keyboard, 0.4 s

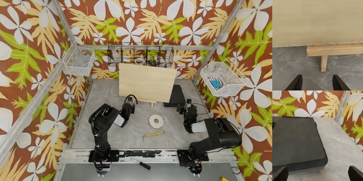R 416 779 495, 22 27 94, 97 -14 -19, 93. L -44 819 527, 17 38 91, 98 5 -21, 48. Camera 880, 0 77 64, 100 -1 0

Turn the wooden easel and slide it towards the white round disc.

L> d9 f5 w3 k1 e1 x1
